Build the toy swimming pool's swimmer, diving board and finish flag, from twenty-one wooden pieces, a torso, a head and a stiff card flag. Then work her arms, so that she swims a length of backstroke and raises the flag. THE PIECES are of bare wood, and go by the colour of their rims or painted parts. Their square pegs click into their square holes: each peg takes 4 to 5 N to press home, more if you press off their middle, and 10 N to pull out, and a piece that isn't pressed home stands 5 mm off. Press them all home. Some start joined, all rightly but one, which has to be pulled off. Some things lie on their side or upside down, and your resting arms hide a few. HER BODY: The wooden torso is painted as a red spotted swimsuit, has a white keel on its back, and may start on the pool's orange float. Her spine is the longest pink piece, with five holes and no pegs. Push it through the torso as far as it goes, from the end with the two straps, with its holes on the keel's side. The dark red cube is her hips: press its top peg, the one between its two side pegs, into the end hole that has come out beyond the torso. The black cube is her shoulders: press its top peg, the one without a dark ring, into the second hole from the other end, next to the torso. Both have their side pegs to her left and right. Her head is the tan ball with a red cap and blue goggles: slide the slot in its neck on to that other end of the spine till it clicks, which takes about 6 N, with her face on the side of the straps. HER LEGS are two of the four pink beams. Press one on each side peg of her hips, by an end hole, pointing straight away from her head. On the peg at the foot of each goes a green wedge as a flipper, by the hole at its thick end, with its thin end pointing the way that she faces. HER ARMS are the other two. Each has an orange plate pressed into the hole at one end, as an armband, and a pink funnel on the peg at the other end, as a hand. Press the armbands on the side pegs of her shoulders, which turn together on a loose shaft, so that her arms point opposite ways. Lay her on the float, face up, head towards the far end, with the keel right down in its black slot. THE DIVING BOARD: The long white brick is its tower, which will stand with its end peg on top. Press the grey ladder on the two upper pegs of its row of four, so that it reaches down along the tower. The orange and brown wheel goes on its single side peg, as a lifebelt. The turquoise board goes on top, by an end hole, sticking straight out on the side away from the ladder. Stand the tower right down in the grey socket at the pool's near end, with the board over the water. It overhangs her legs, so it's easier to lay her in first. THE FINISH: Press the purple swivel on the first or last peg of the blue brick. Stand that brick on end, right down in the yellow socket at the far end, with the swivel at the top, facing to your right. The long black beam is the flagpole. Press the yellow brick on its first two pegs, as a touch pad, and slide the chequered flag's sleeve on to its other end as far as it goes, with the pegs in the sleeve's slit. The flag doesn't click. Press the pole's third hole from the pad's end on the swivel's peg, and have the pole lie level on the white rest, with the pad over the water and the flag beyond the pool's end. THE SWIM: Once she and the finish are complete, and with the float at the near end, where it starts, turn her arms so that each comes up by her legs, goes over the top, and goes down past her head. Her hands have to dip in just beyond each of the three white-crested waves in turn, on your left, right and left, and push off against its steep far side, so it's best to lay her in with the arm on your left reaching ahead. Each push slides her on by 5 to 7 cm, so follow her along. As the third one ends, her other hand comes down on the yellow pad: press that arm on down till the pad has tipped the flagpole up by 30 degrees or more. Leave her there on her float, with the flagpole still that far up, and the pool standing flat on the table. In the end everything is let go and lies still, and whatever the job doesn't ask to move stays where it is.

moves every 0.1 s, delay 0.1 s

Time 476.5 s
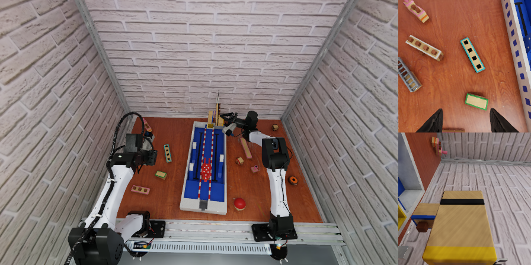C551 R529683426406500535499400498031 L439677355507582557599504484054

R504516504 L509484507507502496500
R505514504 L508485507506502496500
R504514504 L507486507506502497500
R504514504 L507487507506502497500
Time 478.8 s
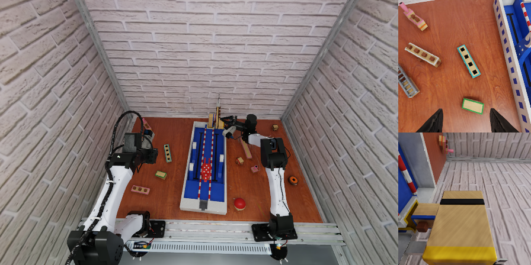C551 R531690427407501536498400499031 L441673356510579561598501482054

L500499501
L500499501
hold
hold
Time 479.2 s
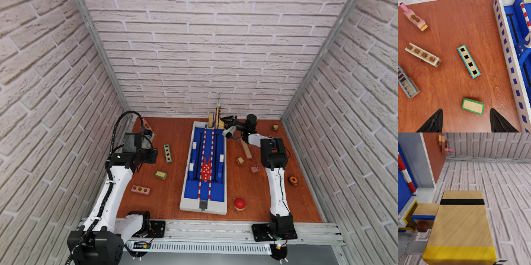C551 R531690427407501536499400499031 L441673356510578561598501482054

hold
hold
hold
hold
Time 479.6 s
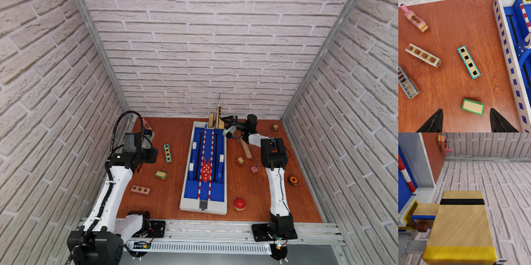C551 R531690427407501536499400500031 L441673357510578562598501482054

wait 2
R499504500499501499490
R499506500
R499510500498501499490
R499513500497501499490
R499516499496501499490
R499518499496501499490
R499519499496501499490
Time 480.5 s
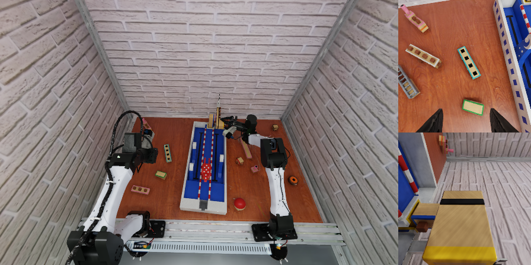C551 R531692427407501536499400501031 L441673357510578562598501482054

R499518499496501499490
R499516499496501499490
R499519499495501499490
R499521499495501499490
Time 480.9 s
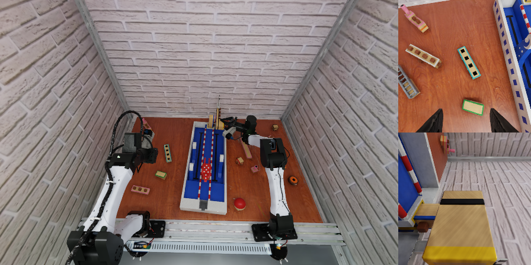C551 R531693427407501536499400501031 L441673357510578562598501482054

R499521499495501499490
R500519499495501499490
R500515499496501499490
R499513498496501499490
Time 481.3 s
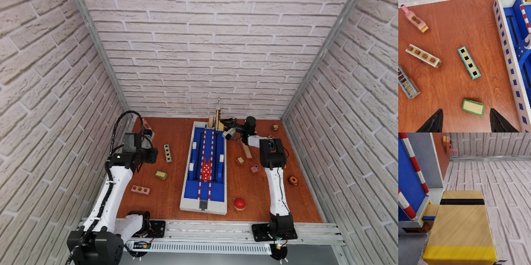C551 R531695427407502536499400503031 L441673357510578562598501482054

R499512498496501499490
R499512498496501499490
R500511499497501499490
R499511499497501499490
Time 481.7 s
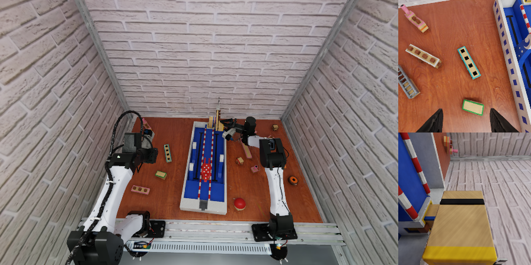C551 R531696426407503536499400504031 L441673357510578562598501482054

R499511499497501499490
R499511499497501499490
R499511499497501499490
R499511499497501499490
R500510500497501499490
R500508500
R501506500
R500505500
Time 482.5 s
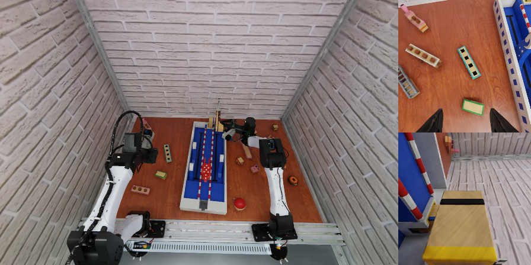C551 R531697426407503536499400505031 L441673357510578562598501482054

R500504500
R500504500
R500503501
R500503501
R500504501
R500503501
R500503501
R501503501
R500503501
R500503500
R500503500
R500503501
R499513499494500499490
R497521498491499500490
R497527498488499500490
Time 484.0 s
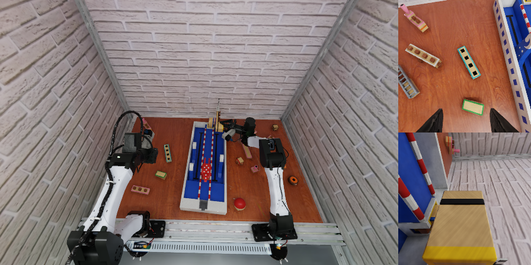C551 R531698426407504537498400506031 L441673357510578562598501482054

R497529497486499500490
R498531497485499500490
R499534497483499499490
R499537497483499499490
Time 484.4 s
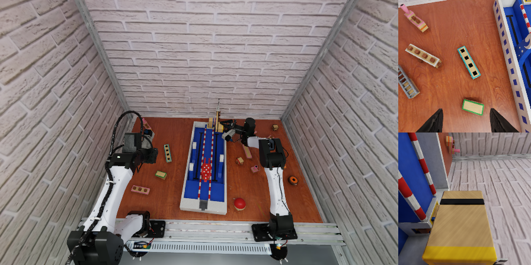C551 R531699426407503537499400505031 L441673357510578562598501482054

R499540496482499499490
R499539496482500499490
R500541496481500499490
R500544495480500499490
